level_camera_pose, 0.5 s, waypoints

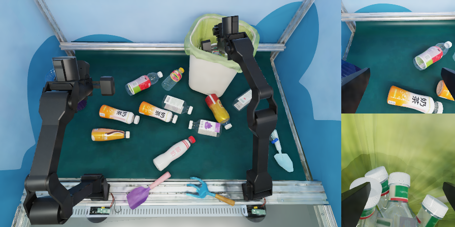R 233 642 693, -1 63 77, 98 -15 13, 86. L -269 582 429, 0 65 76, 100 0 0, 86. Camera 863, 2 89 46, 100 -2 0
R558661423499563577598485513086 L433646357500565576600500500086

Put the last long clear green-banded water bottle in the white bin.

R580627401501558582600494503086 L433646357500565576600501500086
